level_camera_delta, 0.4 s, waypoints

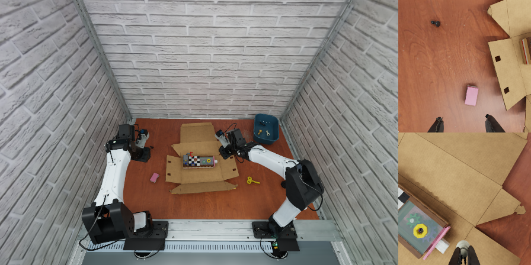R 134 777 507, -37 78 50, 79 -2 62, 8. L -264 698 418, 7 91 41, 98 1 -18, 38. Camera 901, 1 78 63, 100 -1 0

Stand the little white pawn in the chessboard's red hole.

R394516482496465497497 L500500500500500500499
